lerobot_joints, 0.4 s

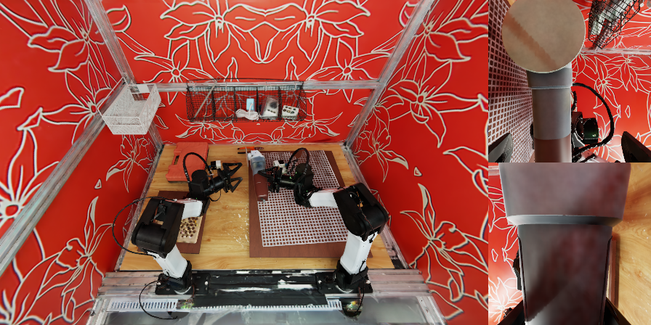R joints 23 108 50 53 -52 91, 374 -4 173, 27 96 -6, -8 -4 -100, 54. L joints -14 96 38 56 44 -90, 383 89 195, 54 -84 -2, 3 -1 100, 94. Camera -136 63 872, 65 1 -76, 0 -100 -1
{"right_j1.pos": 23.3, "right_j2.pos": 107.8, "right_j3.pos": 50.3, "right_j4.pos": 52.8, "right_j5.pos": -51.7, "right_j6.pos": 90.6, "right_grip.pos": 57, "left_j1.pos": -14.5, "left_j2.pos": 95.5, "left_j3.pos": 37.9, "left_j4.pos": 55.7, "left_j5.pos": 43.6, "left_j6.pos": -90.1, "left_grip.pos": 98}

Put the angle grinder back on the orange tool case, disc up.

{"right_j1.pos": 23.4, "right_j2.pos": 107.4, "right_j3.pos": 50.1, "right_j4.pos": 62.0, "right_j5.pos": -52.0, "right_j6.pos": 91.2, "right_grip.pos": 14, "left_j1.pos": -15.0, "left_j2.pos": 95.9, "left_j3.pos": 38.8, "left_j4.pos": 56.3, "left_j5.pos": 44.0, "left_j6.pos": -90.2, "left_grip.pos": 98}
